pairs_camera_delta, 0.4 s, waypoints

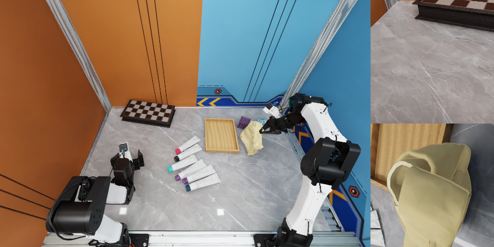R 376 38 806, -53 39 75, 85 20 50, 9. L -281 150 824, -23 -49 84, 97 -12 19, 96. Camera 797, -1 -64 -77

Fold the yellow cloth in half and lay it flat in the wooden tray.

R: position x=-8 y=-20 z=+19 rotation rx=+0.4 ry=-0.6 rz=+1.0 grip=-9 | L: position x=+0 y=+0 z=+0
